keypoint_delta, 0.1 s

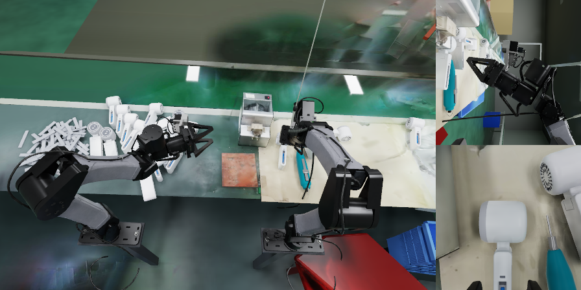R 296 735 514, 10 86 50, 98 0 -19, 35. L -14 630 449, 93 2 37, 1 -100 2, 62. Camera 851, 2 84 55, 100 -2 0

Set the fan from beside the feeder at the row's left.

R515456485493504496502504494 L500500500500495500500504500
